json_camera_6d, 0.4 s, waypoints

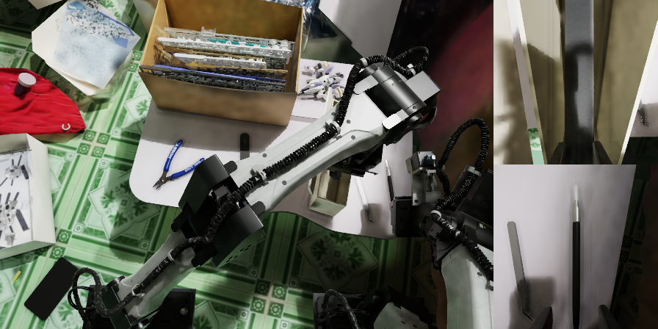R 307 83 681, 1 -10 99, 100 -3 -1, 35. L 169 1 650, -1 31 95, 98 21 -6, 21. Camera 729, -2 -32 -95
{"right": {"position": [0.307, 0.083, 0.681], "rotation": [-0.030, -0.994, -0.103, 0.999, -0.029, -0.015], "gripper": 0.035}, "left": {"position": [0.169, 0.001, 0.650], "rotation": [0.220, -0.927, 0.303, 0.975, 0.214, -0.055], "gripper": 0.021}}

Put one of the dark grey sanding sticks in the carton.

{"right": {"position": [0.307, 0.083, 0.681], "rotation": [-0.031, -0.994, -0.103, 0.999, -0.029, -0.015], "gripper": 0.035}, "left": {"position": [0.169, 0.008, 0.651], "rotation": [0.237, -0.912, 0.334, 0.971, 0.228, -0.066], "gripper": 0.010}}
